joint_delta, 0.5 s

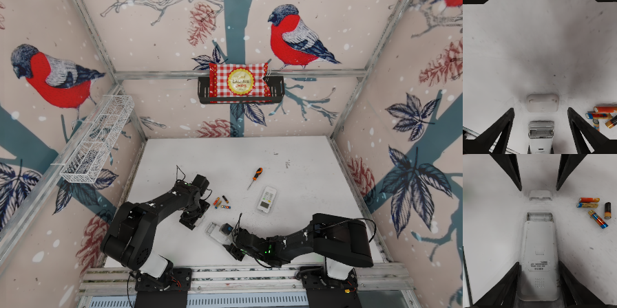R joints 76 102 32 28 14 11, 137 65 14, 41 64 -64, 84 -53 1, 56. L joints -25 89 49 -49 1 -82, 224 202 30, 2 -1 -100, 85 -53 2, 79. Camera -117 55 875, 64 -1 -77, -1 -100 0

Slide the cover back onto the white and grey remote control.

R500500500500500500484 L500526488530499500501
